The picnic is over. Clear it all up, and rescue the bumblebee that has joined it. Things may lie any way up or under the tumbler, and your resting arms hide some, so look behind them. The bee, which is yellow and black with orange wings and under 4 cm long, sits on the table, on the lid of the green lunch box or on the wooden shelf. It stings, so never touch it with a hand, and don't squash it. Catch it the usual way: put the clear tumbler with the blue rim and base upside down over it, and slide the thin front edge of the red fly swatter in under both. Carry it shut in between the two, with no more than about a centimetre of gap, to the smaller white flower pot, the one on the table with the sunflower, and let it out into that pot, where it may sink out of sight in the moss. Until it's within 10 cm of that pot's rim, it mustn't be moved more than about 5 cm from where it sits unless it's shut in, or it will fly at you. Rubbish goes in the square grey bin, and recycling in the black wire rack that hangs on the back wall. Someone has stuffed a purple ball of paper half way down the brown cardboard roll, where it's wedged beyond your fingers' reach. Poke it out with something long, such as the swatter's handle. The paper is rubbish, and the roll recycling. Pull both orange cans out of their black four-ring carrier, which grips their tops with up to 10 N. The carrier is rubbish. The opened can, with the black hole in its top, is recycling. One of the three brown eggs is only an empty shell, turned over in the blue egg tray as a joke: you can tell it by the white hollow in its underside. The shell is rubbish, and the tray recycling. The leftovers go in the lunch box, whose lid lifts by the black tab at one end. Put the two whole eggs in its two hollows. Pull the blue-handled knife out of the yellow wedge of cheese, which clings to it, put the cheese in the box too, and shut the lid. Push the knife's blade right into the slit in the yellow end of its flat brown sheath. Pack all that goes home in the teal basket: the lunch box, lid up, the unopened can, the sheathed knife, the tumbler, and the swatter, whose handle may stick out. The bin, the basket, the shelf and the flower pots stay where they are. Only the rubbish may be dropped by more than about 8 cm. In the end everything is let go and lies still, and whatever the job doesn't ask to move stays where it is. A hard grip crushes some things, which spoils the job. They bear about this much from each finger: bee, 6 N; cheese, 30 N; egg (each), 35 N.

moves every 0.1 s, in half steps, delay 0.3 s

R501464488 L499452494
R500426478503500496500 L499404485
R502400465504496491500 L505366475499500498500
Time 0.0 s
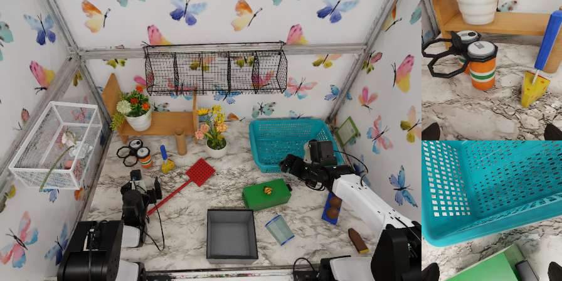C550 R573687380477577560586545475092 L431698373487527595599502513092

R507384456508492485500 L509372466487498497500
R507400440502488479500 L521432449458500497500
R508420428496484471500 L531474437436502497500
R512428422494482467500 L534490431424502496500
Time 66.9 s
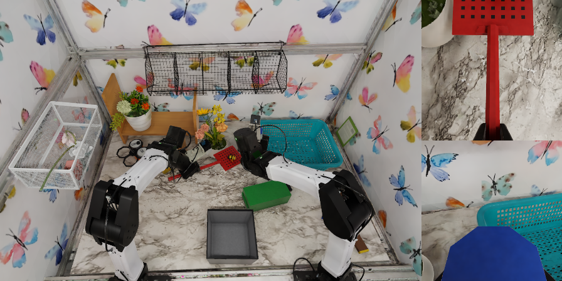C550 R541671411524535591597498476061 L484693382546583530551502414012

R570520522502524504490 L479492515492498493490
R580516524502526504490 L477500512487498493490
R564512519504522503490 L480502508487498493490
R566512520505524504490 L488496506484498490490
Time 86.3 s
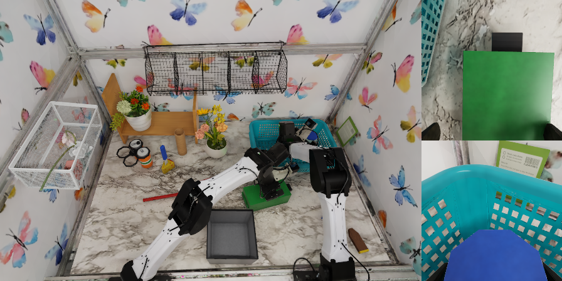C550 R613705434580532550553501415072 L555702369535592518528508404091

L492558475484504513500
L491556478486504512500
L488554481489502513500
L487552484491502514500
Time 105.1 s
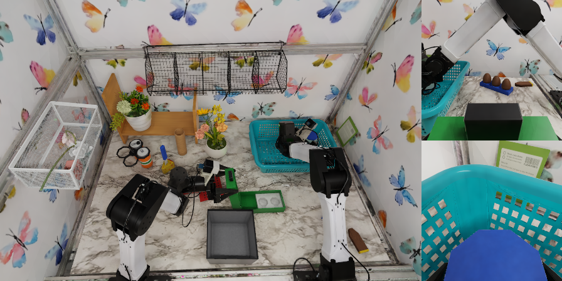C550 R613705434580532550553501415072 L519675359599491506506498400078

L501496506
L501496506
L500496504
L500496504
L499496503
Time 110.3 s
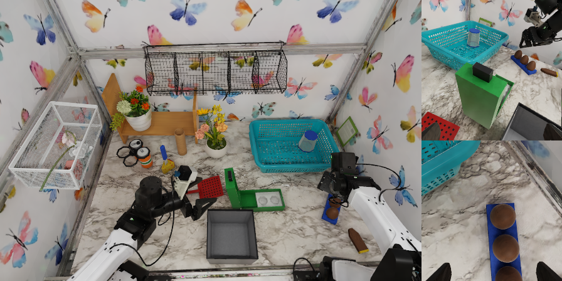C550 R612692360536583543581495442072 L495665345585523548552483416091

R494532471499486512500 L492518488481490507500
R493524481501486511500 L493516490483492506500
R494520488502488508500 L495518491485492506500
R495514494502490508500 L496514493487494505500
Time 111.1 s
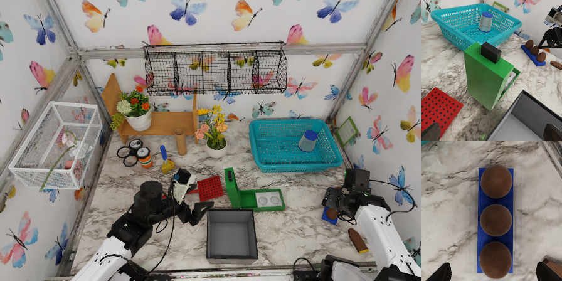C550 R612699350523588542586502449072 L491668342578534553561479424091

R504500503 L505524497488504499500
R505500502 L505522497488504499500
R504500503 L505522497490504498500
R504500503 L504522498490502498500
L504520498490502498500
R504498503 L504520498490502498500
R504496503 L504516498493502499500
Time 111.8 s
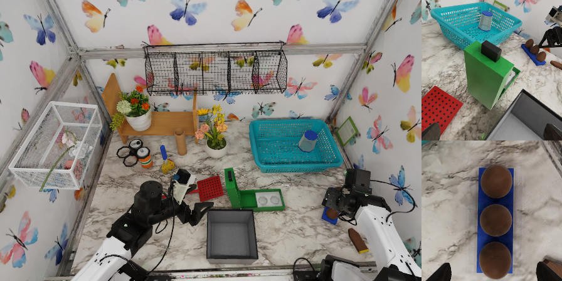C550 R612700350523588542586502449072 L491668342578534553561478424091

R502496504 L504510498
R502496504
R500496504
R502496504
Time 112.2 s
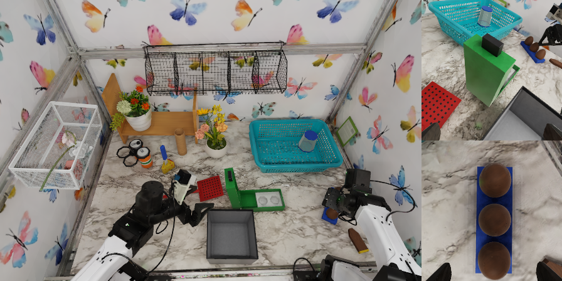C550 R613700350523588542586502449072 L492671342578536551561475424091

R501498502
hold
hold
hold
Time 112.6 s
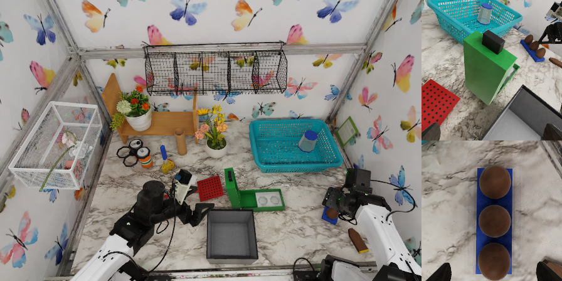C550 R613700351523588542586502449072 L492671342578537550560474425091

R506524517503498501494
R514544531503494501494
R515558537501492502500
R508564529501490502500
R505552527504490503500
R502540521505492502500
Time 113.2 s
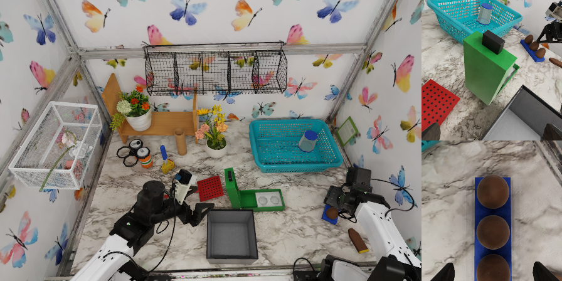C550 R616704354524587542585501447066 L492671342578537550560474425091

R499534516503494501500
R497532511501494502500
R496534505499494503500
R496534500497494504500
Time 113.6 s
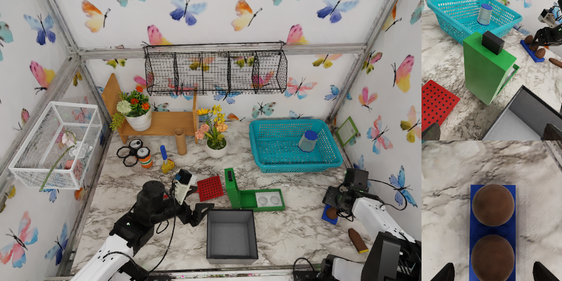C550 R618709358524587543586502449066 L492671342578536550560475424091

R495534498497494504500
R492528497497494504500
R493522490496498502500
R494514485494500501500
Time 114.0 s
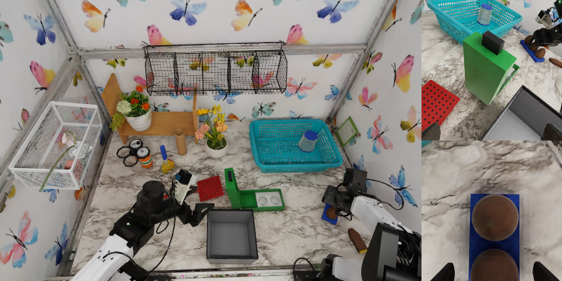C550 R619711360524586545586503449066 L492671342578536550560475424091

R494514483494500501500
R493516481492500502500
R493516481492500502500
R493516481493500504500
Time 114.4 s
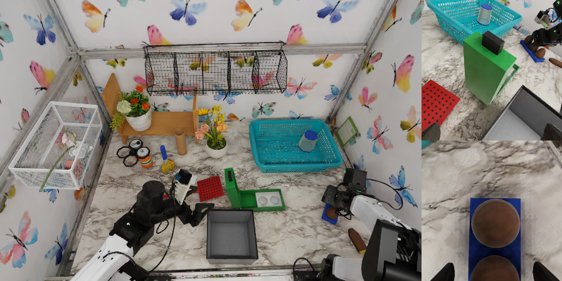C550 R619712361524586545586502449066 L492671342578536550560475424091

R494516483495500503500
R492516484495500503500
R492514484495500503500
R494510488
R496506493
R498502496
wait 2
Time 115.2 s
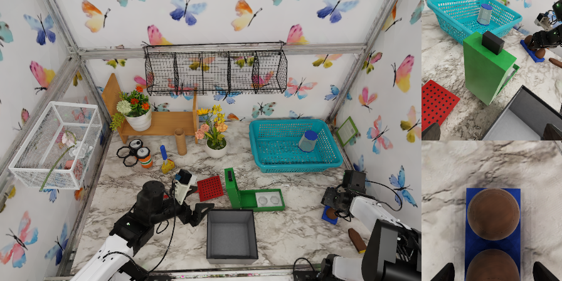C550 R619714359524587543586502449066 L492671342578536550560475424091

hold
hold
R500498500500498500495
R500500500500498500495
R498500501500498500492
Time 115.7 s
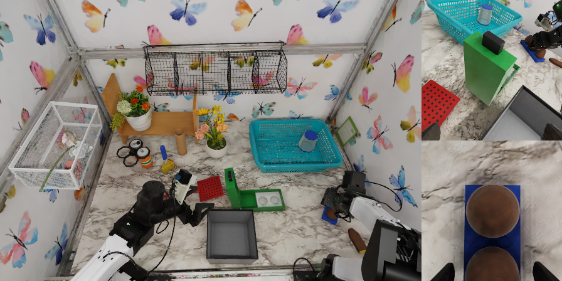C550 R618714359524587543586502448066 L492671342578536551561475425091

R498500501500498500492
R498500501500498500492
R500500500500498500492
R498500501500500500492
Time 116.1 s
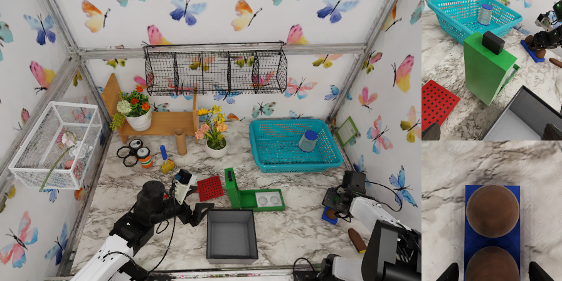C550 R618714359524587543586502448057 L492671342578536551561475425091

R498500501500500500492
R500500500500500500492
R500500500500500500492
R500500500500500500492
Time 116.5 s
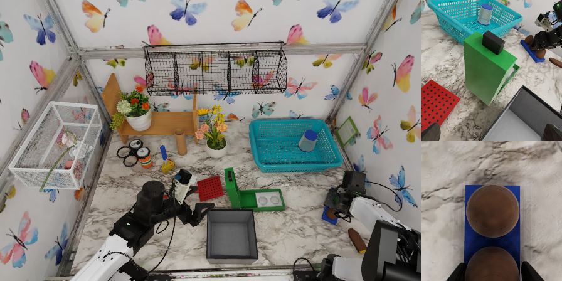C550 R618714359524587543586502448045 L492671342578536551561475425091

R500500500500500500495
R500500500500500500495
R499454507503500501506
R497408513504498500500
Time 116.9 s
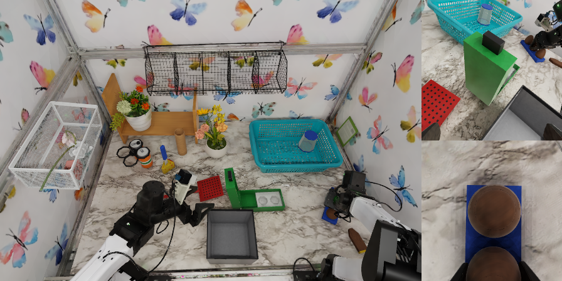C550 R618714359523587543586502448042 L492671342578536551561475425091

R475382522506494512500
R449380528507488523500
R422418520498484539500
R405450508487484549500
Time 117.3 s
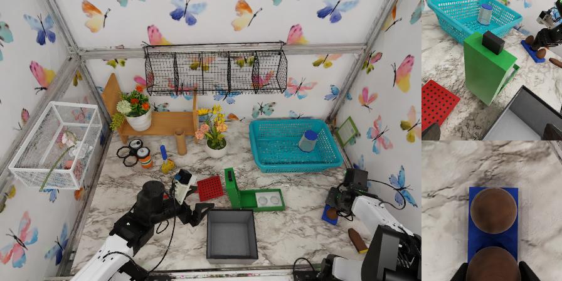C550 R619704360523586545586503449042 L492671342578536551561475425091

R427474502487488540500
R424470505490488541500
R418458511492488545500
R405440522494486550500
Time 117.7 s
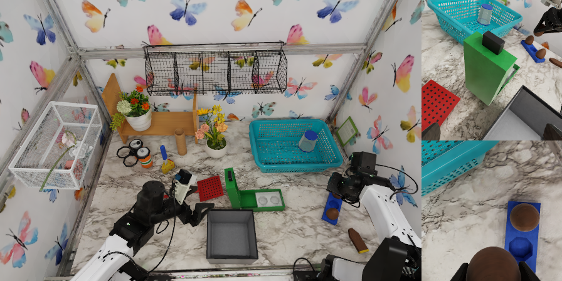C550 R610693364508588547588516455042 L492671342578536551561475425091

R401430526496484554500
R398434521495484556500
R397436519494484557500
R395434518494482557500
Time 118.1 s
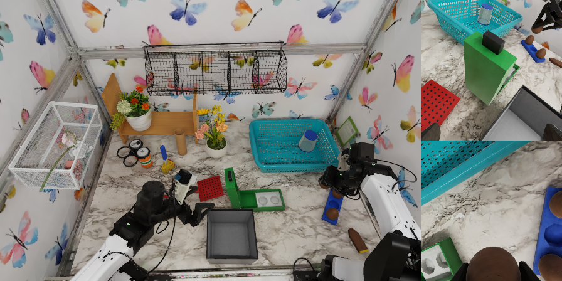C550 R599686366487589544586532460042 L492671342578536551561475425091

R395430518494482559500
R427450511495488543500
R459474503496494527500
R486492498496500513500
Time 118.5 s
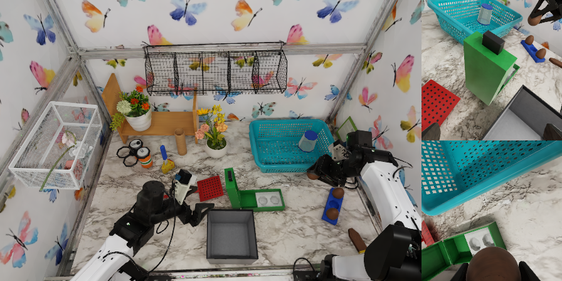C550 R586677369463583541578552466042 L492671342578536551561475425091

R491496500497500508500
R493496504499500507500
R493496504499500507500
R493496504499500507500
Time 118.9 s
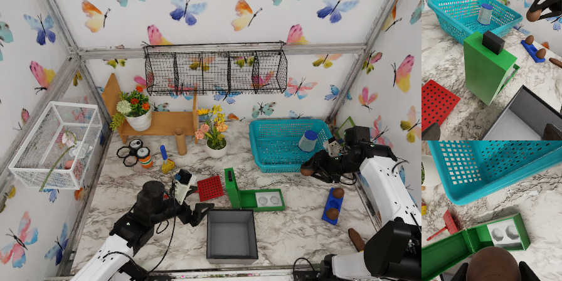C550 R581674370452579538573560467042 L492671342578536551561475425091

R492496502499500507500
R493496504498500505500
R495496503
R497498504
R499498503
R499496503
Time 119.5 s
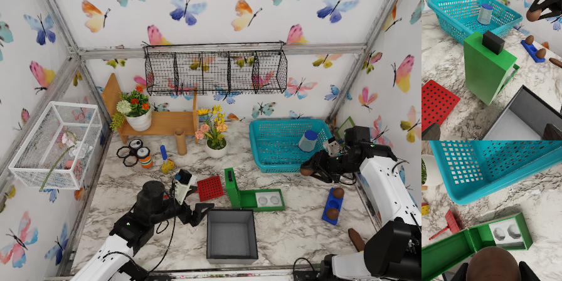C550 R580673370451578538572561467042 L492671342578536551561475425091

R499496503
R501494502
R501496502
hold
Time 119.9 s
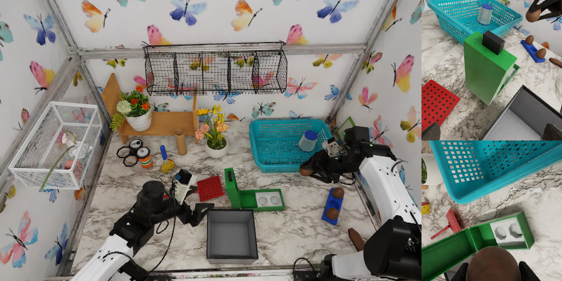C550 R580674370450578537571562466042 L492671342578536551561475425091

hold
hold
R479518498506494486500
R459536494512488471500
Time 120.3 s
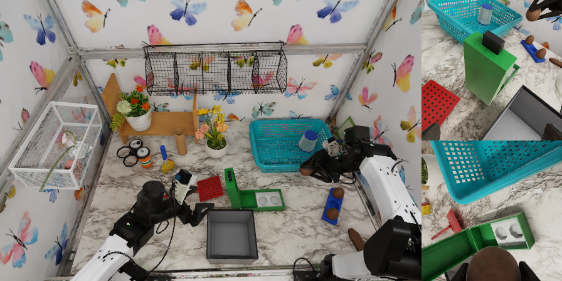C550 R580673370450578538571562466042 L492671342578536551561475425091

R444554491517484460500
R447560489521488453500
R457556500524492450500
R463554506526496450500
R466558508526496450500
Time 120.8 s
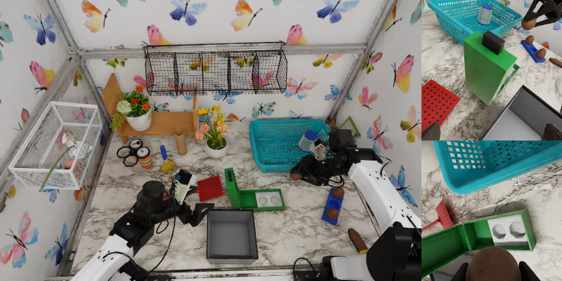C550 R570679367455582535580554476042 L492671342578536551561475425091

R471560508524498451500
R487544514521502462500
R489538517522504464500
R489538514520504465500
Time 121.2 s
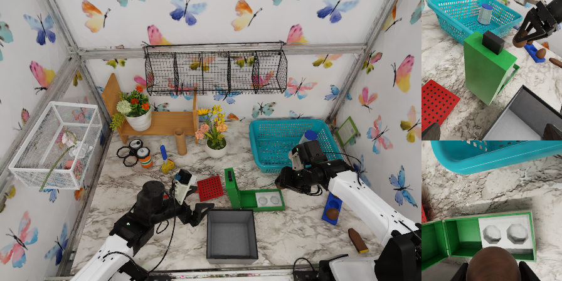C550 R559689364469588536593537490042 L492671342578536551561475425091

R483540506518500466500
R495532507515502472500
R503526510515504477500
R505522509513504477500
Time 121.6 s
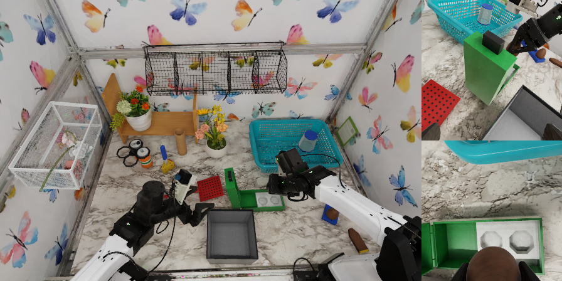C550 R553694363481589541597522497042 L492671342578536551561475425091

R502524504511502478500
R503524501510502479500
R505522502509504482500
R505520502509504482500
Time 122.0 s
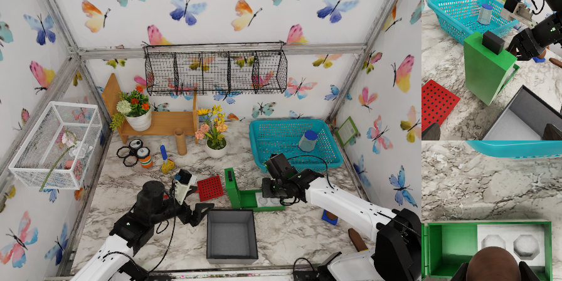C550 R549698363488589544599513501042 L492671342578536551561475425091

R505520502509504482500
R505518502510502484500
R509512504509504486500
R514508506508506489500
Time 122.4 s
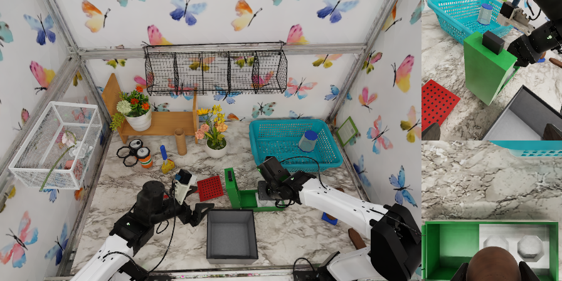C550 R548700363492589545600508503042 L492671342578536551561475425091

R516508505507506492500
R515508503507506492500
R515508503507504492500
R513506503505504493500
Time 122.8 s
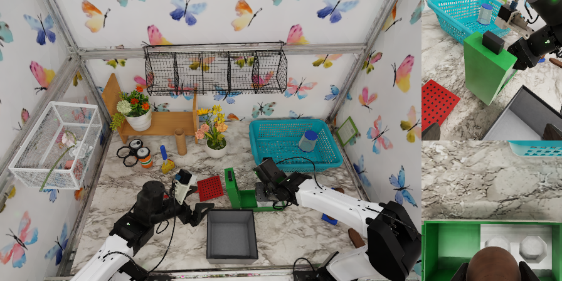C550 R547700362494589546600505504042 L492671342578536551561475425091

R508504503504502495500
R504500503
hold
hold
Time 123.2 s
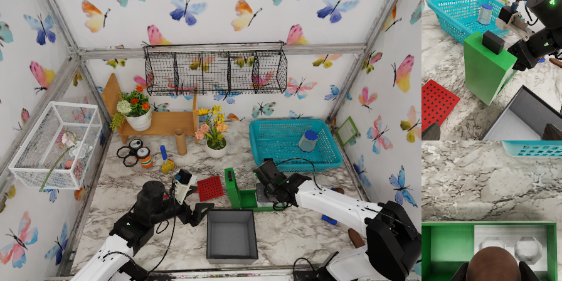C550 R548701363497588548600502502042 L492671342578536551561475425091

hold
hold
R493516490496494500500
R485532483492488502500
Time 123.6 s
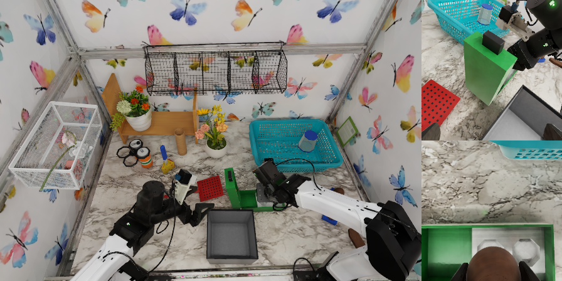C550 R549701363498587549600501502042 L492671342578536551561475425091

R487546484492490502500
R488550490492492502500
R489546497495494503500
R488532499497494504500
R489526501500494504500
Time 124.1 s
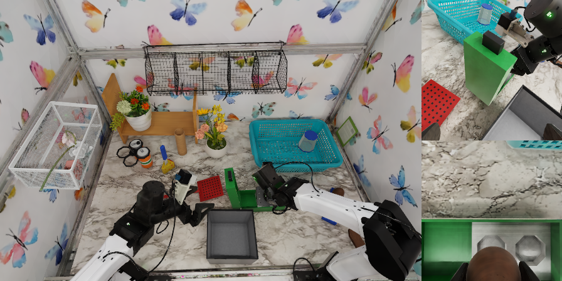C550 R549706361498588547600501503042 L492671342578536551561475425091

R489522501500494504500
R489524501497494504500
R491524500496494502500
R491518500496494502500
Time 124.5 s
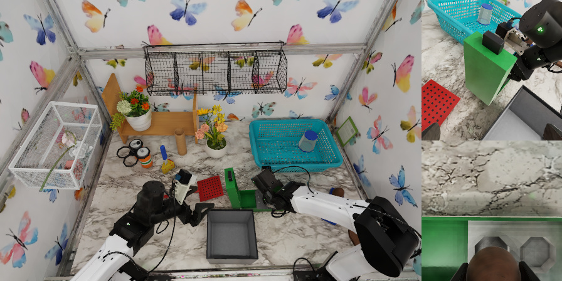C550 R549711361498588547600501503042 L492671342578536551561475425091

R498508501498498501500
R503502501497502499500
R504502500
R504502500
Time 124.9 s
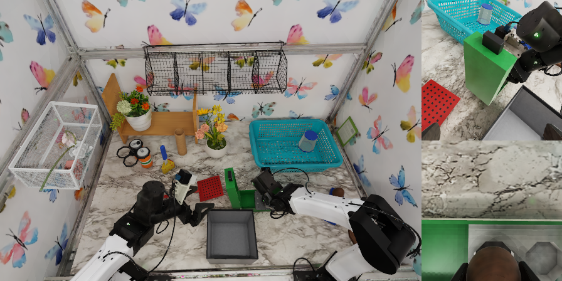C550 R548713361497588548600501504042 L492671342578536551561475425091

R503502501
hold
hold
hold
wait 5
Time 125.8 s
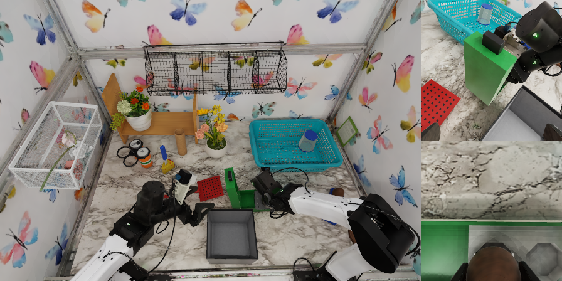C550 R548713362497588547600501504042 L492671342578536551561475425091

R501500497498500501524
R499500498498498501524
R497500499501498502514
R496498502
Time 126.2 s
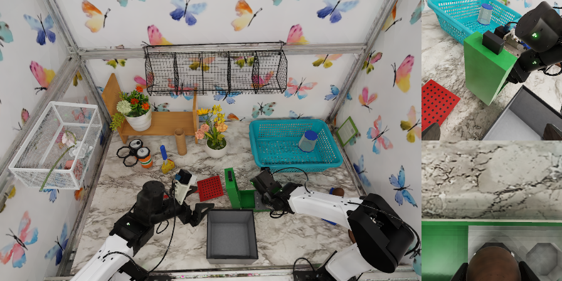C550 R548714361498588547600501503046 L492671342578536551561475425091

R497498504
R497498504
R502464486501500502500
R508432467499502503500
R545408474493514504500
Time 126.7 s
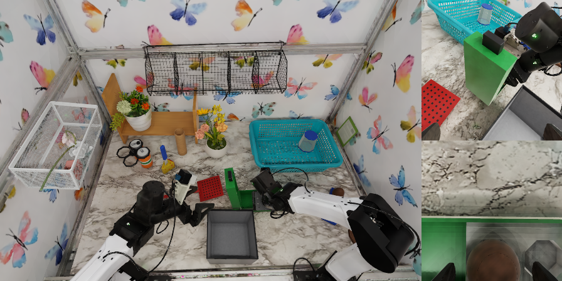C550 R548714361498589546600501504065 L492671342578536551561475425091

R578398489488526506500
R597424497480530506500
R601452491474530502500
R587468482472522503500
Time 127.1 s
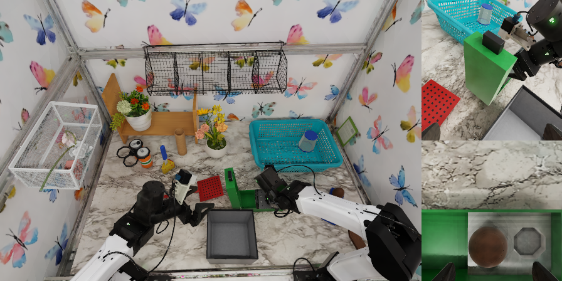C550 R551704360497589546600504500065 L492671342578536551561475425091

R555478481479512502500
R553474484481510503500
R562472490482512505500
R575466497482518505500
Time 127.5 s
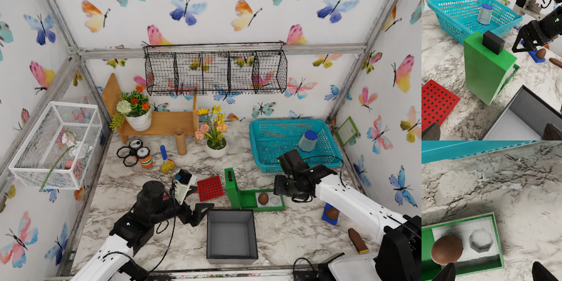C550 R567695362502592539598506480065 L492671342578536551561475425091

R556476496486512503500
R553488493481510503500
R557496493478512505500
R576494499477518507500
